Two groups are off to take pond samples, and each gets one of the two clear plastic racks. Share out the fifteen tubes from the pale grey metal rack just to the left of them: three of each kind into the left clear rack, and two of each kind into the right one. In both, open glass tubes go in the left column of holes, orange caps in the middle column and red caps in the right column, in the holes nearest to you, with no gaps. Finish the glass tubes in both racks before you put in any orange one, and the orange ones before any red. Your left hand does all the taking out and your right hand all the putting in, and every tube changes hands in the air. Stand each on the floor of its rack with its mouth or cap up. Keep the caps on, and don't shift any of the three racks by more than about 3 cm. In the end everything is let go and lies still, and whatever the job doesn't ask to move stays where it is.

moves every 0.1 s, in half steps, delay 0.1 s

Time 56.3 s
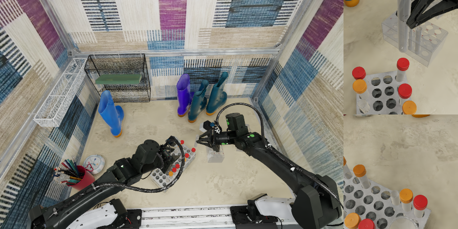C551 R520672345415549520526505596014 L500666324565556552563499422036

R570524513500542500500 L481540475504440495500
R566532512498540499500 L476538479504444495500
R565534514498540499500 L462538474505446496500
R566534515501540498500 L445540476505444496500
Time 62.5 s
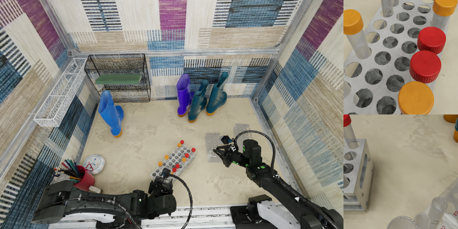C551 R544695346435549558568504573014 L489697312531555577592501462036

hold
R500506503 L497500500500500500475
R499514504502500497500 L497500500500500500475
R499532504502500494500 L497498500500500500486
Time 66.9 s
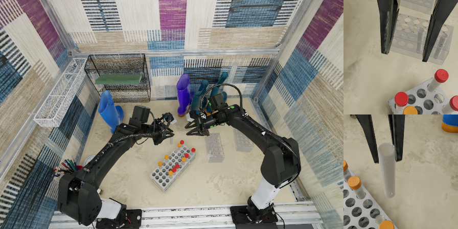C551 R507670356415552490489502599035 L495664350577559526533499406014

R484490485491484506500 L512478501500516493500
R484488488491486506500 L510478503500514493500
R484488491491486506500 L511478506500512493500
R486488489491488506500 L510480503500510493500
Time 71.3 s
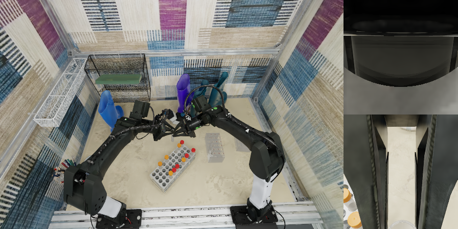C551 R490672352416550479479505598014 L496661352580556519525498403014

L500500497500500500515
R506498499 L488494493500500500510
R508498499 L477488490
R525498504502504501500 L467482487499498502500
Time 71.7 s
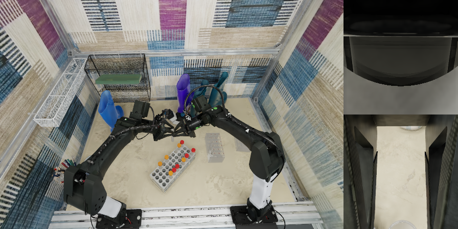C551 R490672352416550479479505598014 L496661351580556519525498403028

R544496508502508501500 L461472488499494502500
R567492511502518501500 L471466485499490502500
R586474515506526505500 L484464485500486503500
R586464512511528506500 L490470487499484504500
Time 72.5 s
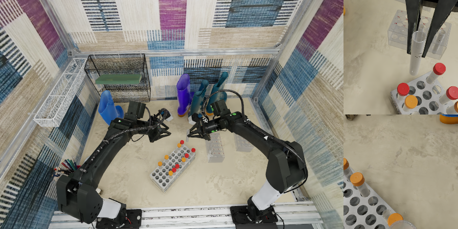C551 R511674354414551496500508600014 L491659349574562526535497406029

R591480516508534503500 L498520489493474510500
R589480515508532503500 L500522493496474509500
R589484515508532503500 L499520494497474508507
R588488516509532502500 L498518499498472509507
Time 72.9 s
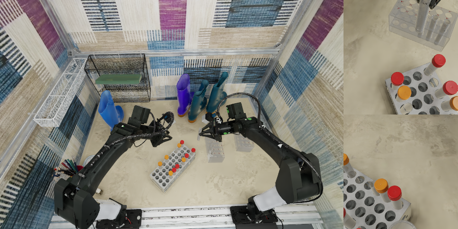C551 R525674356415551511517508598014 L492664347567568529544495410030

R588494514507532500500 L498516499500472507500
R589500512507532500500 L500518500500472507500
R589502512507532500500 L498518499500472507500
R589506512507532500500 L500518500500472507500
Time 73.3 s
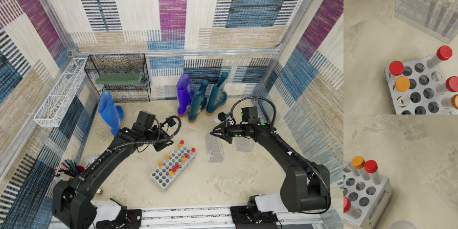C551 R540676359418551526534507594014 L493670345560573533553495415035

R589506512507532500500 L499518502500472507500
R590506513508532499500 L497518500500472507500
R590506513508532499500 L497518500500472507500
R560498510510520500500 L498506503502478504500
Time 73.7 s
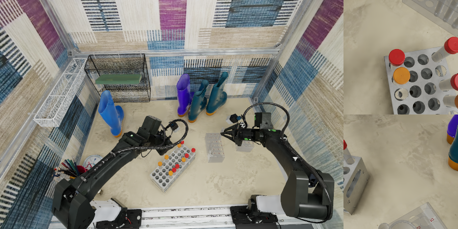C551 R554680360424551540551508586014 L493676343551578536561496421035

R560498510510520500500 L498506503503478502500
R567498511508524499500 L498510503502476504500
R587504511508530499500 L500518497499476504500
R562498507508522499500 L500508500500480503500
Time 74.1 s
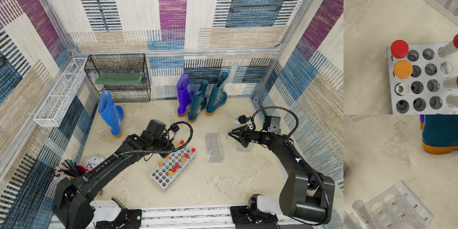C551 R565683362430551550562508578014 L494679342545581539568498426035

R561498509508520499500 L499512502500478503500
R566498510510522497500 L499516502499478504500
R577502511508526499500 L501522498498478506500
R564502508507522498500 L499520502499480504500
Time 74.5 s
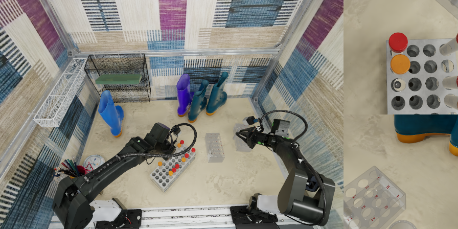C551 R576685364437551559571507570014 L494681341540582540572498431035

R551502509507518498500 L498520503499482504500
R546504509506516499500 L498518503499484504500
R545508507503516500500 L499514504500488503500
R540506507503514500500 L500514503500488503500
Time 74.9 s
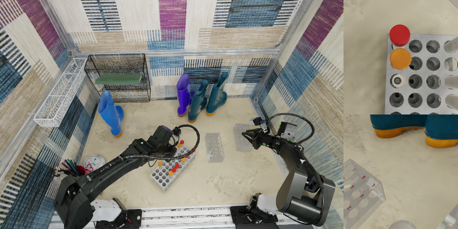C551 R584686365444550565578505563014 L495684340536584541576499435035

R534504505504512498500 L499512504500490503500
R529502505504510498500 L499510504500490503500
R528502503503508500500 L499510504500492503500
R525504504503508500500 L500510503500492503500
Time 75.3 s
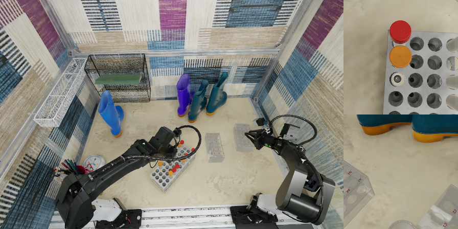C551 R588687365447550568581505559014 L495685340533585542578500437035

R523506503503508500500 L502510501500492503500
R519504502503506500500 L502510501500492503500
R516500502 L500508503502494501500
R513498502 L498506503
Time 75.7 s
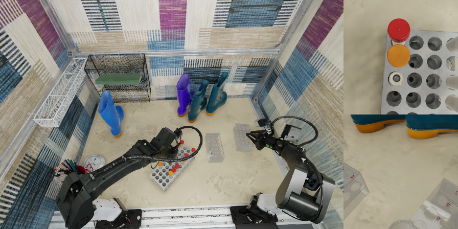C551 R590688365449550569582506557014 L495686339532585542579501438035

R510496503 L496506505
R510496503 L498504506
R509496502 L498502506
R507496500 L499502504
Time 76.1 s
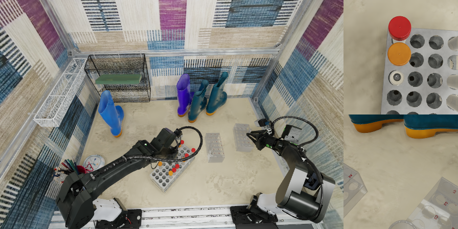C551 R591689365449550570583505556014 L495687339531585542579501439035

R504496501
hold
hold
hold
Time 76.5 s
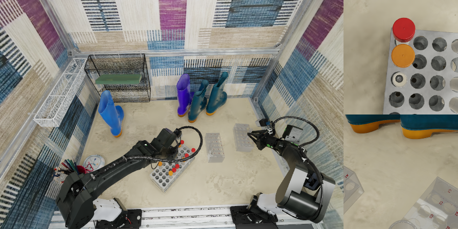C551 R592688366450550571583505555014 L495687340531585543580501440035

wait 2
R496498505 L503500502497502500500
R493498510500502500500 L505500504497504500500
R488498516 L512500511500510500500
R483500520 L518496519501516498500
R484504515 L527498528502522497500
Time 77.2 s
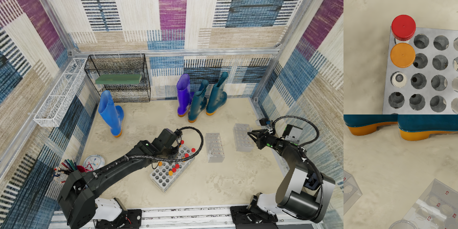C551 R592688367451549572584505554014 L495689340530586542579502439035

R490506510 L531496539504526495500
R495510506 L531500541505526494500
R496512505 L533502540506526492500
R495518504 L530506533506522492500
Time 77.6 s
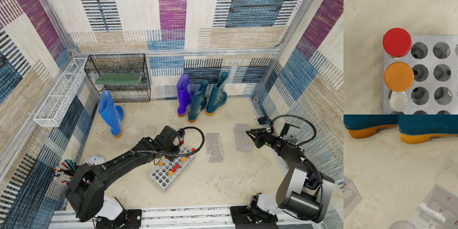C551 R591688368451549572584505554014 L498693344532587538573502432035

R495522504 L525506529506518492500
R495520504 L520498523504514491500
R495518504 L515498519503512492500
R495516504 L511502516502508494500
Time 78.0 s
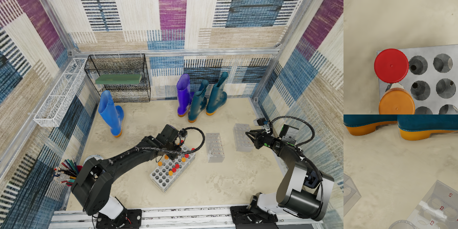C551 R591690368451549572584506554014 L501696347536586536568502427035

R495516504 L509504512501508496500
R493520502 L506506509501506496500
R494522505 L502506507
R492518504 L502506504
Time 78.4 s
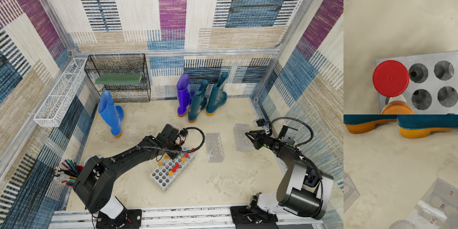C551 R591692368451549572584505554014 L502697348538585536567502426035

R495518504 L500508503
R493520502 L499506502
R496518502 L499506502
R496514502
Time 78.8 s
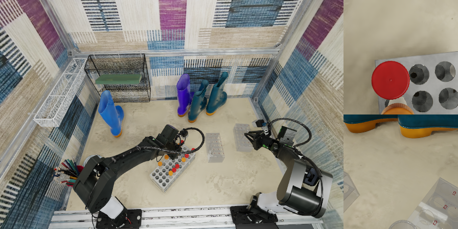C551 R590693368451549572584505554014 L502698348538585536567502426035

R495508504
R495506504
R495506504
R496506502
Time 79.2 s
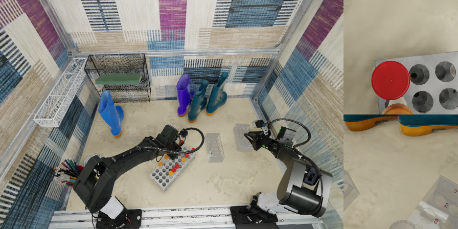C551 R590694368451549572584505554014 L502698348539585536567501425035

R496506502 L500502500497502500475
R497506500 L501500498500502500475
L501498498500500500486
hold
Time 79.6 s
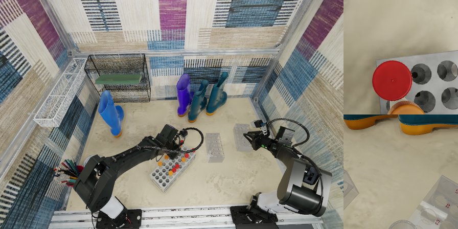C551 R590695369451550572584505554014 L502699348539585535566501425014

hold
hold
L500498500500500500506
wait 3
R502508501501498498500
R502516504501498496500
R500532503500498493500
R500544503500498490500 L498496499
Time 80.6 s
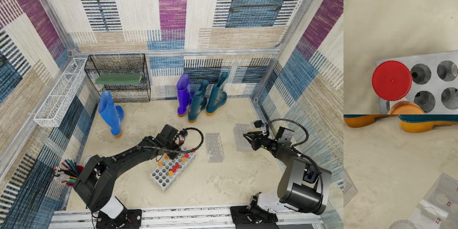C551 R590697369451551571584505554014 L502699348539585535566501425014

R500544503501500488500 L498488499499500502500
R502540504501500488500 L498480496
R502524504503500490500 L496462495
R505514504503500492500 L498446496
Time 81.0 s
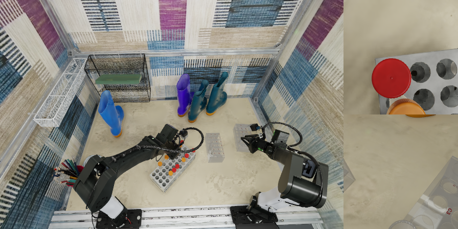C551 R589704368452554570584505554014 L501698348539586534566501425014

R505504504505498494517 L496426495500500500500
R503500502504498495517 L496410495
R504498498502498497511 L495402494
R504498495 L494404491
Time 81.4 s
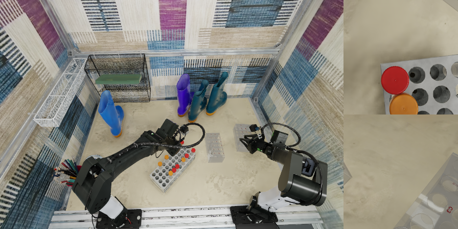C551 R589705369453554570584503554030 L502689348538586534566500425014

R510490477500498497500 L492408487
R516480462498496499500 L492408487
R511454453497494500500 L491412488501502498500
R502430451498490503500 L492418491502504497500
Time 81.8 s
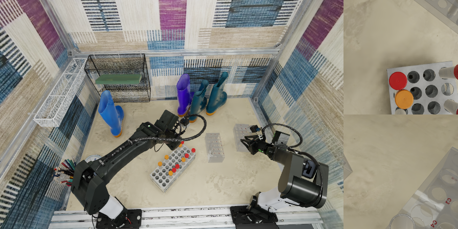C551 R591705366454555569584502554030 L502675349539585535566501425014

R473412467501480506500 L492440491502508494500
R453408479501474506500 L494454491503510492500
R436416482498470509500 L494462495504512491500
R440436482497474508500 L494464498506510492500
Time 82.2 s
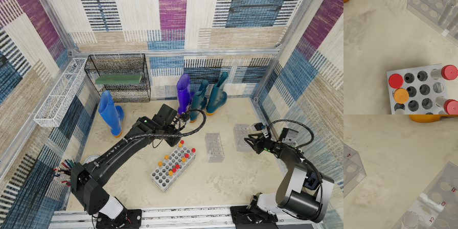C551 R590694363450555567581501559030 L502668348542584534564499423014

R439434481498472509505 L497462500510512487500
R438428483500472507505 L499462502512512484500
R430416487501470506500 L498464503513514482500
R440424487504474505500 L499472504512512484500
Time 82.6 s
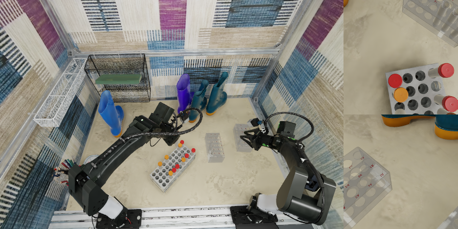C551 R581686362441556559573504569035 L501665348546582533560498420014

R436428484502472507500 L500480503511514486500
R432432484502470507500 L502484504512516484500
R421426485502464507500 L499484504513516482500
R437440487502470507500 L502482504512514484500
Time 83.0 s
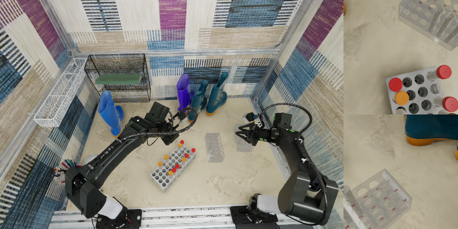C551 R571676362434555551562503578035 L500664348552579532556497417014

R431460485500468507500 L504478505513516482500
R422476484497464508500 L504476505515518481500
R418478486500462507500 L499480504515518481500
R416476489501462508500 L499478504516520479500
